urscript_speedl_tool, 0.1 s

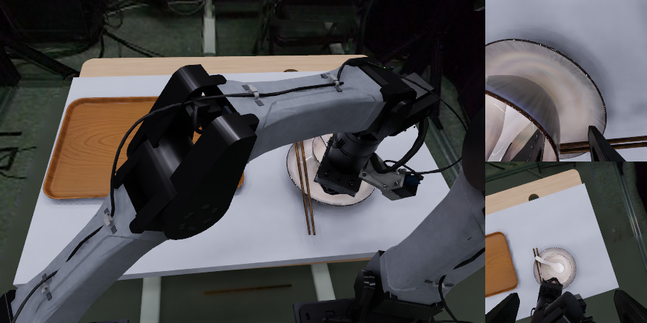R 265 209 425, 8 89 45, 98 1 -18, 92. L 189 505 338, 6 98 18, -40 19 -90, 44. Camera 564, 4 80 59, 100 -5 0

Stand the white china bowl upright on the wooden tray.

speedl(in_tool([0.000, 0.000, 0.000, 0.00, 0.00, 0.00]), a=5) # right
rq_move(0) # right
speedl(in_tool([-0.004, 0.000, 0.004, -0.03, 0.00, 0.00]), a=5) # left
rq_move(185) # left
